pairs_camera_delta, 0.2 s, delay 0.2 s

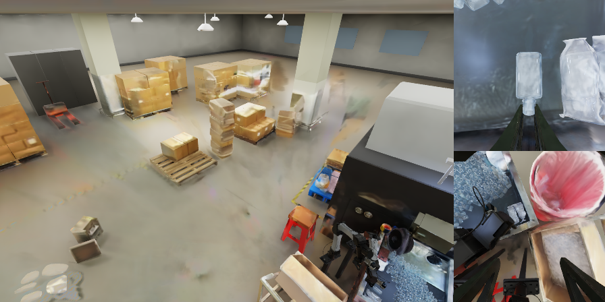R 1125 964 1773, 19 98 11, -91 22 -37, 92. L 1299 1207 1918, 25 93 27, -76 36 -54, 17. Camera 2077, 0 -84 -54

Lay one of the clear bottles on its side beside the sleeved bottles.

L: position x=+1 y=+4 z=+5 rotation rx=+1.3 ry=-0.5 rz=+0.7 grip=-3
